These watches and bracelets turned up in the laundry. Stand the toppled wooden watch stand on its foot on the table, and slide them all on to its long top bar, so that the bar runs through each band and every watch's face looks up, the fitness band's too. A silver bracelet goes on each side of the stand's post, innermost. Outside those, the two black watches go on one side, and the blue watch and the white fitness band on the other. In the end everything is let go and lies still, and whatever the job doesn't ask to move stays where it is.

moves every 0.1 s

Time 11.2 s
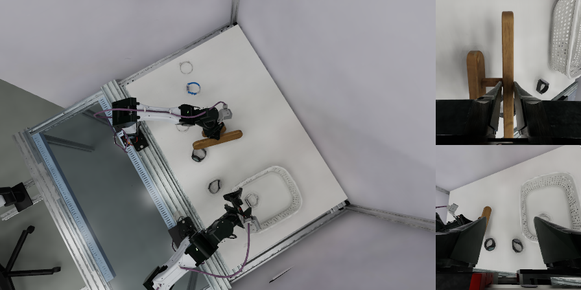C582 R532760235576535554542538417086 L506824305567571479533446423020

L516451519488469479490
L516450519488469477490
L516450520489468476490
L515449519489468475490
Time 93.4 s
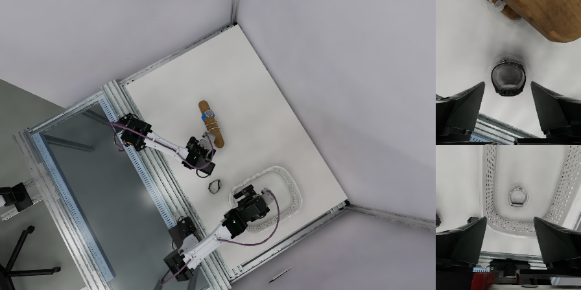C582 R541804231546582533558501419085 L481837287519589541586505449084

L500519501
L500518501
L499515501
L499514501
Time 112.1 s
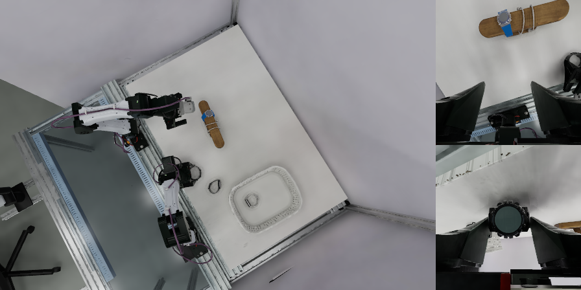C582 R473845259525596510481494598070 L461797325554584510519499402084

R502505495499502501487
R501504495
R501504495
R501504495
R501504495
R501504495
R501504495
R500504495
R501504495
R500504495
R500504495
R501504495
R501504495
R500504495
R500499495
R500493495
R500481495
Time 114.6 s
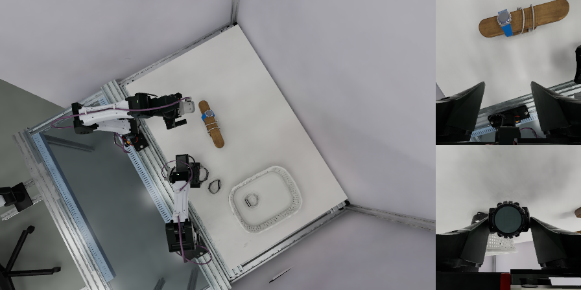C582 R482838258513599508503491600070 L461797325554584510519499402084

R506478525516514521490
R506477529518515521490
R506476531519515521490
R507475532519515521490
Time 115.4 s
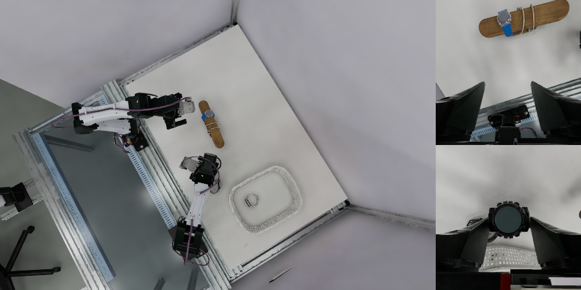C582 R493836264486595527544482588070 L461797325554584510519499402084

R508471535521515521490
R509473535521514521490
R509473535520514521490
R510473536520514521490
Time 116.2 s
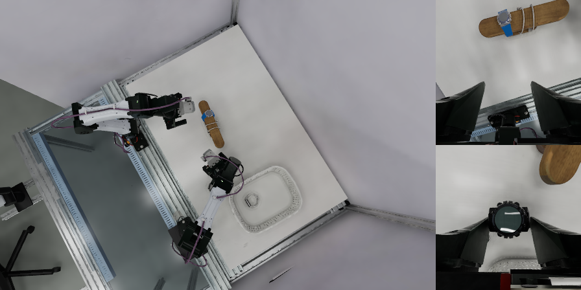C582 R504832272472579555579486560070 L461797325554584510519499402084

R513475534519514521490
R512475533519514520490
R511474532519512518490
R507475528517509514490
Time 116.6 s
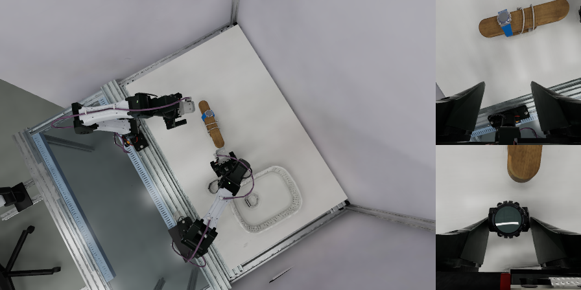C582 R510830278472567568590494543070 L461797325554584510519499402084

R502482525514505512490
R498487522512503510490
R497491521511502509490
R497491518510501507490
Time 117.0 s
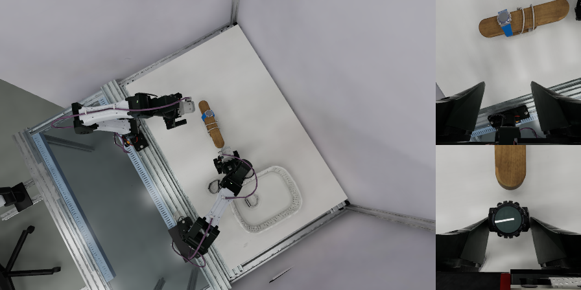C582 R511830281472561574593500536070 L461797325554584510519499402084

R497490518509499504490
R497490518509498503490
R496490517508497502490
R495489515508496501490
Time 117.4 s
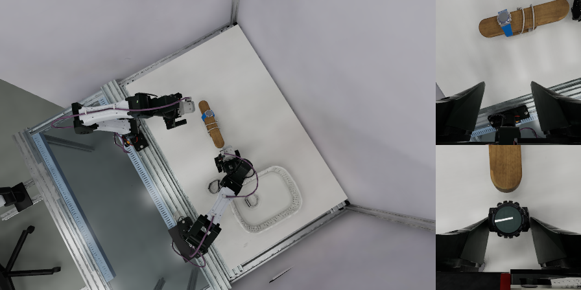C582 R512831283472560575594502534070 L461797325554584510519499402084

R494488513507496501490
R494486512507496500490
R494486512507496501490
R494486512507496500490
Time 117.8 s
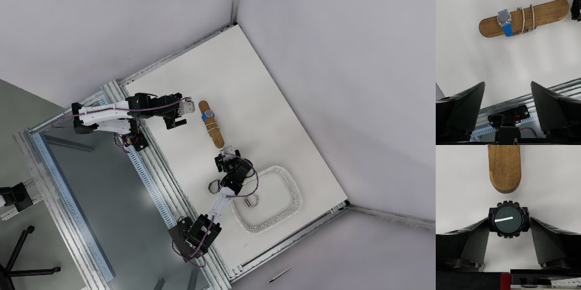C582 R512831283472559576594502534070 L461797325554584510519499402084

R495487511507496500490
R496489508505497500490
R497492506504498500490
R498494504
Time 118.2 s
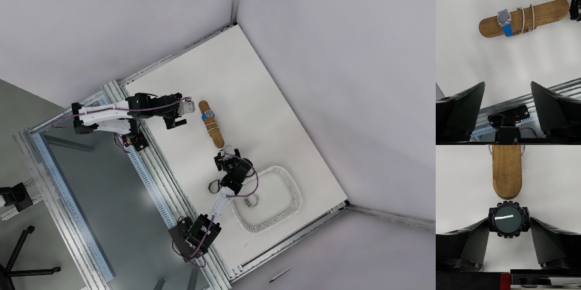C582 R511829285469555578593501536070 L461797325554584510519499402084

R500495503
R501497501
R501498500
R502498500
R501498500
R501498500
R501498500
R501498500
R501498500
R501498500
R501498500
R501498500
R500499502
R499500504
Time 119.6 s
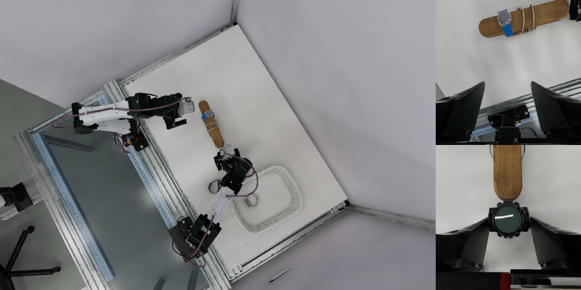C582 R510829285469554578593501537070 L461797325554584510519499402084

R497500509
R496501513
R496501517
R498502519
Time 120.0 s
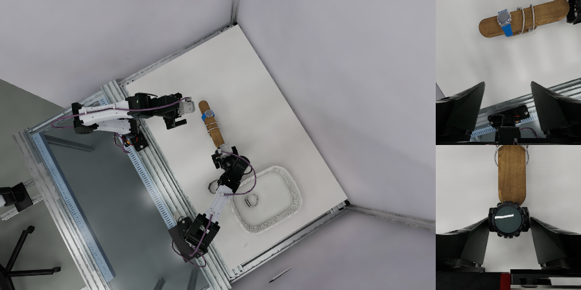C582 R508827288468553578593500538070 L461797325554584510519499402084

R499505519
R500509519
R499513518497502500490
R499513517497502500490
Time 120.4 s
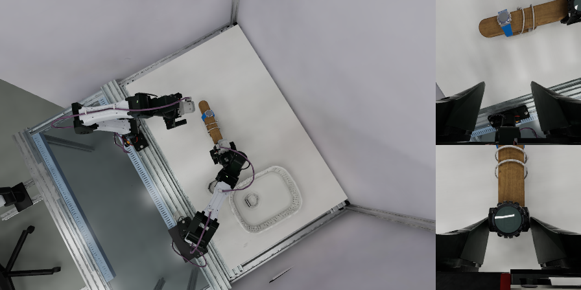C582 R506826294468553579592499538070 L461797325554584510519499402084

R499512518497502500490
R499511518498502500490
R499511519498502500490
R498511519
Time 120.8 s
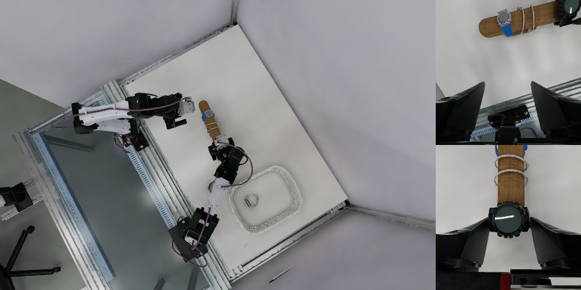C582 R504826298468553578592500538070 L461797325554584510519499402084

R498510519
R498510520
R499510520
R499509521
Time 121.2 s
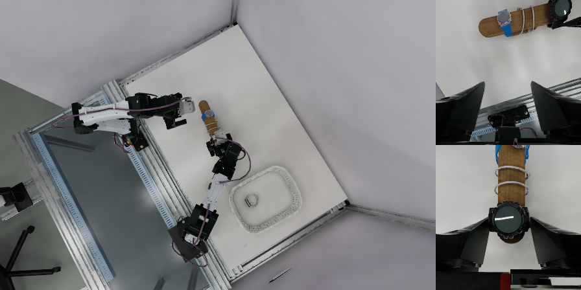C582 R501827303468554578592500538070 L461797325554584510519499402084

R499509520
R500509519
R501510515
R501509514
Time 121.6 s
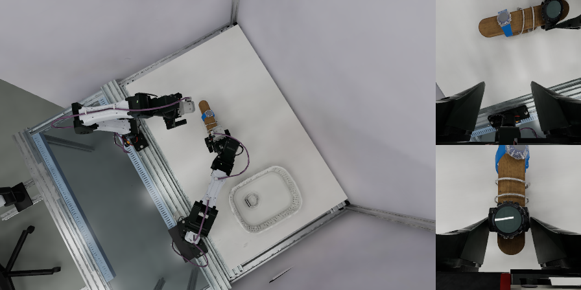C582 R500827307468554578592500538070 L461797325554584510519499402084

R502510513
R502510514
R502510513
R502510512
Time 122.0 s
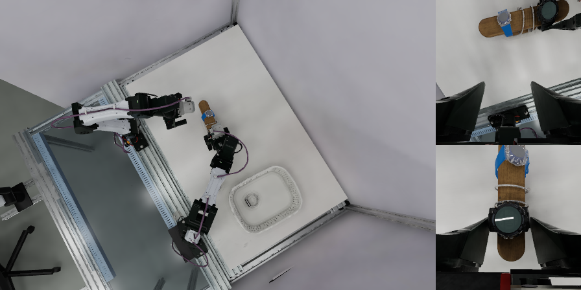C582 R499827310468554578592500538070 L461797325554584510519499402084

R502510512
R503510510
R504510508
R504510506
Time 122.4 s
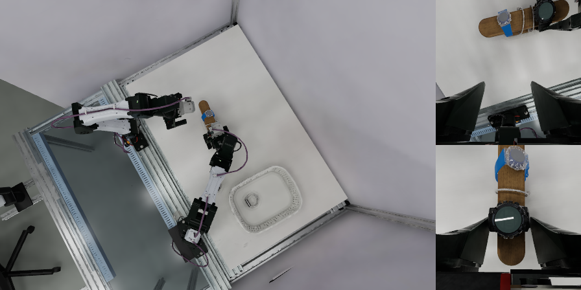C582 R498827311468554578593500538070 L461797325554584510519499402084

R505510505
R504509504
R503507502
R501504501
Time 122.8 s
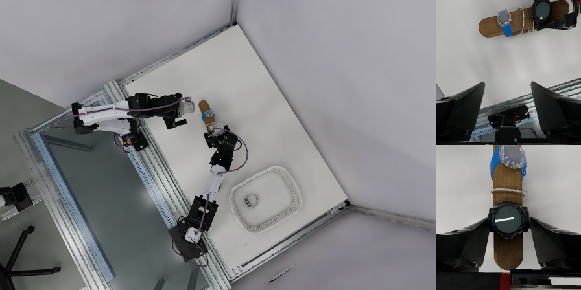C582 R499829312469554578593500537070 L461797325554584510519499402084

hold
hold
R499502499
R499501499
R499501499
R499501499
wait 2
R499501499
hold
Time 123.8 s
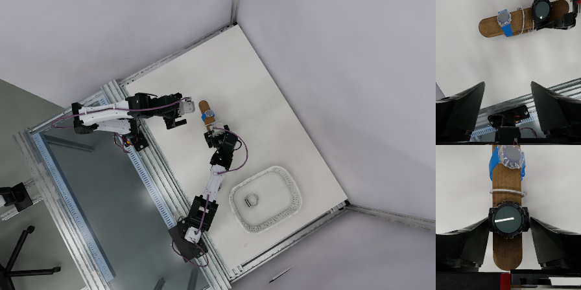C582 R499829313470554578593499537070 L461797325554584510519499402084

R499501499499500501516
R500501499499500500516
R500501499499500500515
hold
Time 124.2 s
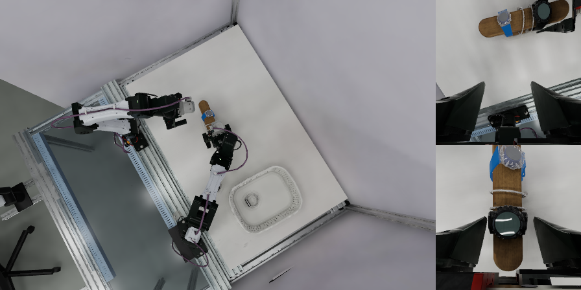C582 R499829313469554578593499537085 L461797325554584510519499402084

hold
R500502498
R500502498
R500496498
R500490498
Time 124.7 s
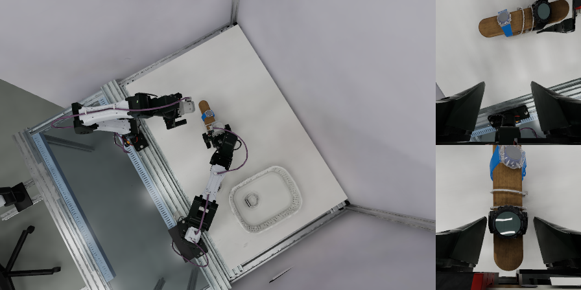C582 R499829312469555578593500537085 L461797325554584510519499402084

R500476499
R500461500
R500453499
R499449498
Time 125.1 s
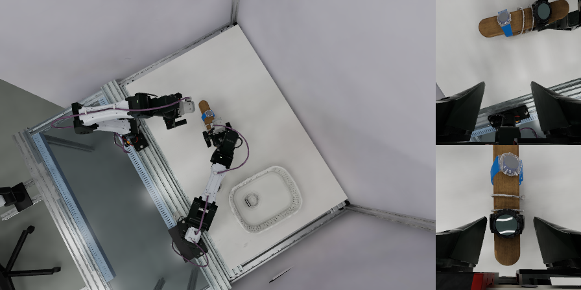C582 R500823314469556577593502537085 L461797325554584510519499402084

R499453491502502500500 L503501500501503501500
R500459485501504500500 L505501499501505501500
R503462473500509500500 L510502499502511503500
R506463463498514500500 L515501498503516503500
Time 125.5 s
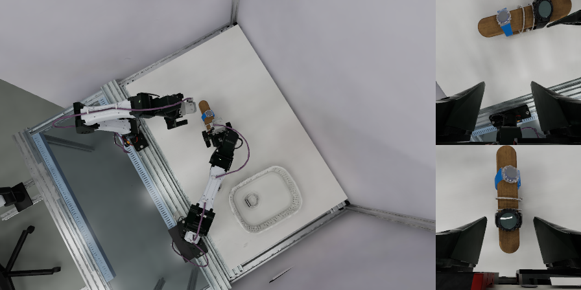C582 R499814311472556578594501533085 L462798325552585509516501401084

R506469462497514501500 L515499497502516502500
R508473458496516501500 L515499496502519502500
R512478456495518502500 L516500495502520503500
R513486454494519502500 L516499495502520502500
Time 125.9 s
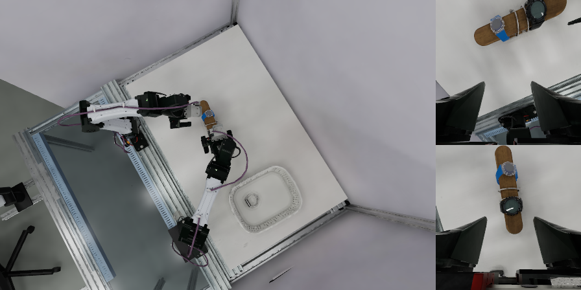C582 R500804301482558580598501521085 L467799325550587504501503400084

R514485451494520503500 L516503494502521504500
R514483451494521502500 L515504493502522504500
R513485454495520502500 L514503493502521503500
R513487452494520503500 L514504494502522504500
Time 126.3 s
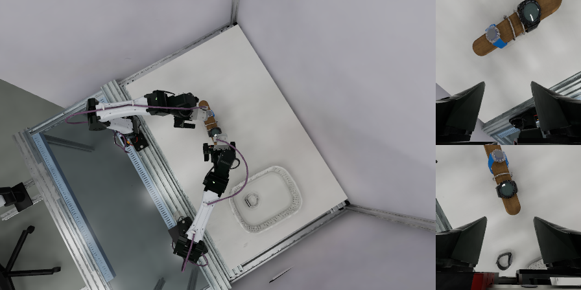C582 R504797290495560580600503504085 L472801325546589498485506401084

R513490450494521503500 L514505493501523504500
R512494453494520503500 L514504492501522504500
R512495451494520503500 L514506491501523504500
R512495449494521503500 L513507491501523505500
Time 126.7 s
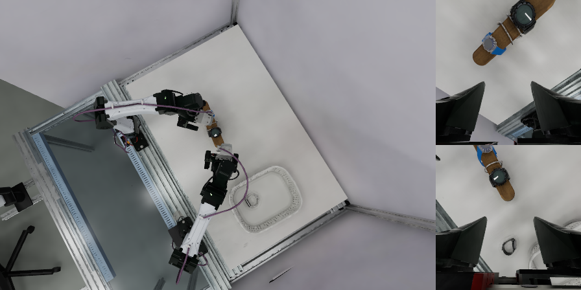C582 R507793279507563577599504487085 L477803324541591493468507405084

R511498453494519503500 L512506491501521504500
R511498451494520503500 L513507491500522504500
R511498449494521504500 L512508491500523505500
R510502453494519504500 L511506492500521505500
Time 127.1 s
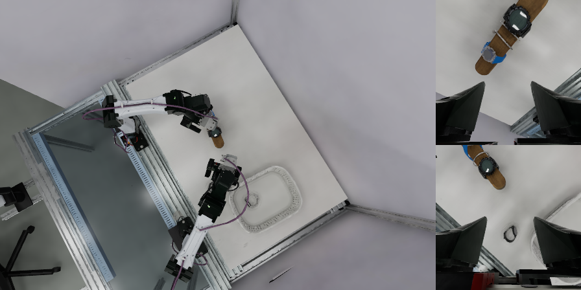C582 R510789267519566573595506470085 L482806323535593489452507412084

R510502450494521504500 L512508491500522505500
R510502449493521504500 L511510490500523506500
R508504454494519504500 L509508490500521505500
R509503451494520503500 L510510490500522505500
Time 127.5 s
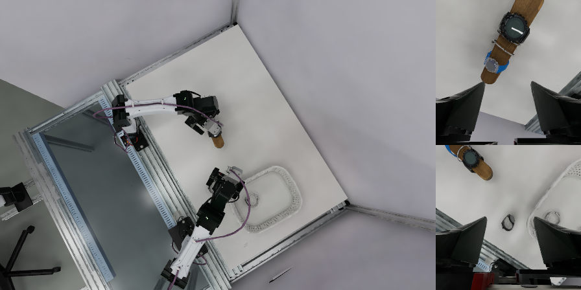C582 R513786255529569566589507454085 L487809323529595486438507422084

R509502450494521503500 L509511491500523506500
R508504454494519503500 L508509491499521505500
R509504451494520504500 L510512491499522506500
R509503450494521504500 L509513490499523507500
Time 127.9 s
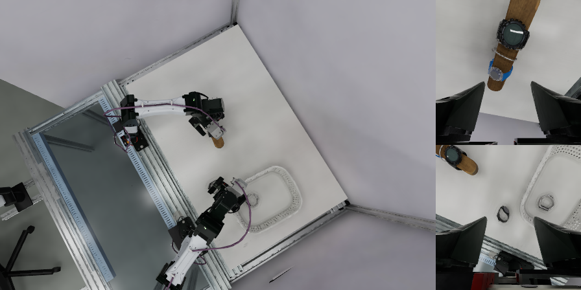C582 R515785244538573557579507439085 L491812322522596484425506434084

R508503455495519503500 L508511490499521506500
R507500454496519502500 L507513490499521507500
R507499452496520502500 L505514490499521507500
R507499457497518502500 L505511492499519506500
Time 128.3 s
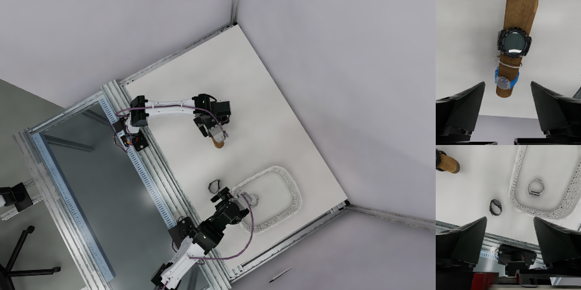C582 R518785231545576547567506426085 L496816321515597483415504448084

R508499454496519502500 L502510492499516506500
R508499454496519502500 L499508492498514506500
R507499459497517502500 L497505493498511505500
R507499456497518501500 L495504494498508504500
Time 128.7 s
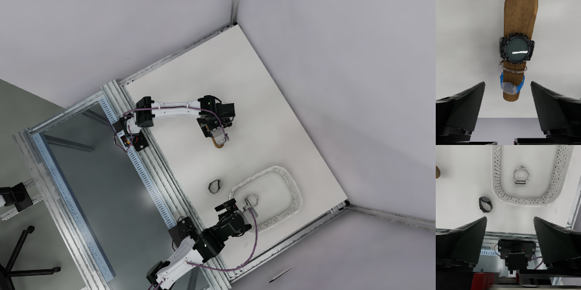C582 R521785219550579536552505415085 L498818321511598482410503457084

R506499455497519501500 L493503494498506504500
R505500460497517501500 L493501494497504504500
R505502458497517501500 L493501494497504504500
R505503458497516501500 L493502494497503503500
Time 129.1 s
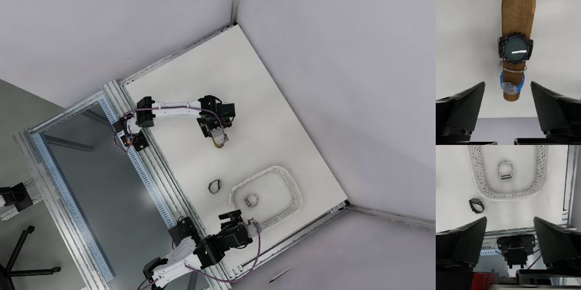C582 R524785207554581525535505407085 L498818321510598482409502459084

R505504460497515501500 L494502494497503503500
R503505465497512501500 L495502494498502502500
R501507472497509501500 L496502496
R500508475497507501500 L498502498
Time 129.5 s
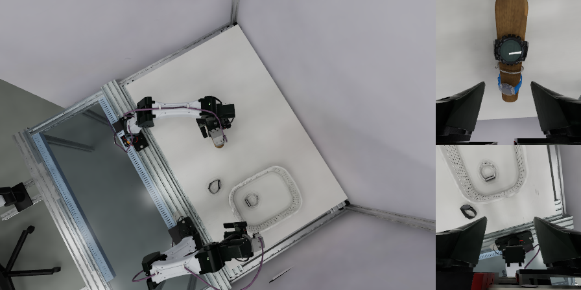C582 R527785197557581514520503402085 L497818319508598480408500461084

R499509478497506501500 L499502499
R498510482497505502500
R498511486498503502500
R498512487498503503500
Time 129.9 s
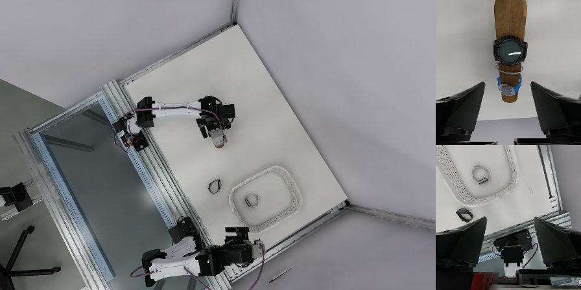C582 R528786192558581509513502401085 L497818319508598480408499461084

R498512487498503503500
R498512488498503502500
R498512489498502503500
R498512490498502502500
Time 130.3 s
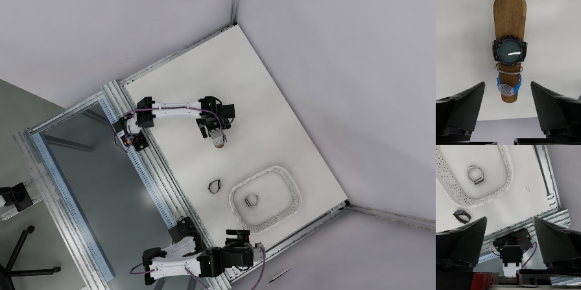C582 R528787189557582506509501400085 L497818319508598480408499461084

R498510493
R498510495
R498508496
R499508497
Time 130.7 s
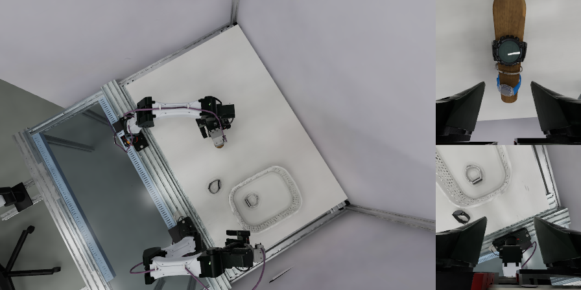C582 R528787188557582506508501400085 L496819319507598480408499461084

R499508497
R499508497
R499506497
R501501498
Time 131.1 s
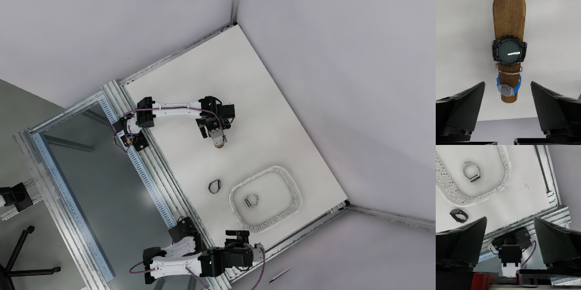C582 R527789188555583505509500400085 L496819319507598480408499461084

R502499499
R502499500
hold
hold
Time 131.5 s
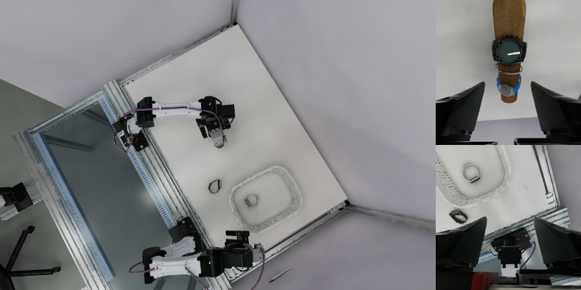C582 R527789188557582505509500400085 L496819319507598480408499461084

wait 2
L499503500
L499506500
L499511500
L502513500500500498500
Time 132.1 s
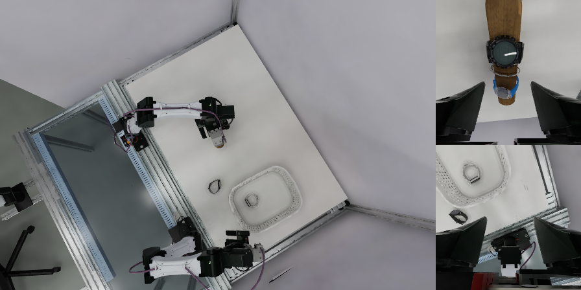C582 R527789188557582505509500400085 L495822319504598479408496462084

L504511500
L506506500500501496500
L508504500500501495500
L508505500500501495500
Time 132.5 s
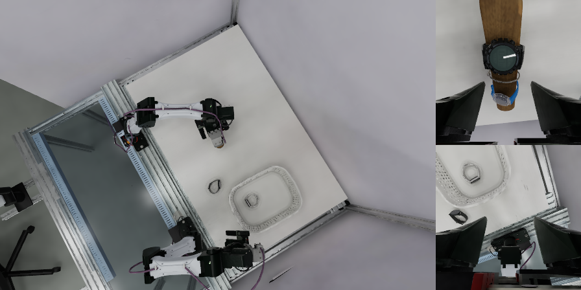C582 R527789188557582505509500400085 L494826319504598479408495462084

L507509500500500496500
L507509500500500496500
L508510500500500496500
L507510500500500496500
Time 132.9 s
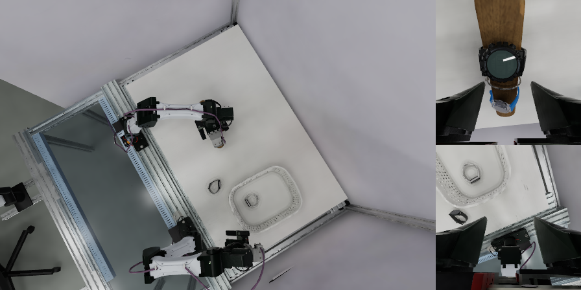C582 R527789188557582505509500400085 L494830319504598479408495462084

L507507500500501496500
L507506500500501497500
L507505500500500497500
L507507500
